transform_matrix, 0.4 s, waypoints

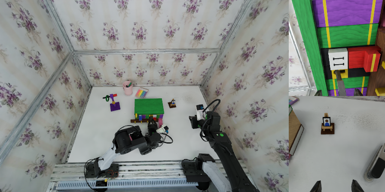R 277 -293 179, 80 11 -59, 13 -99 0, 43. L 308 -15 85, 100 5 -4, -4 2 -100, 40. Camera -118 48 884, 64 -2 -77, -2 -100 0
right matrix: 0.585 0.132 0.800 0.277 0.078 -0.991 0.106 -0.293 0.807 0.000 -0.590 0.179; gripper: 0.043
left matrix: 0.046 -0.040 0.998 0.308 -0.999 0.022 0.047 -0.015 -0.024 -0.999 -0.038 0.085; gripper: 0.040

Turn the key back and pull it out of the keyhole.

right matrix: 0.587 0.135 0.798 0.277 0.080 -0.991 0.109 -0.293 0.805 -0.001 -0.593 0.179; gripper: 0.044
left matrix: 0.038 -0.045 0.998 0.308 -0.999 0.035 0.040 -0.015 -0.037 -0.998 -0.043 0.082; gripper: 0.042
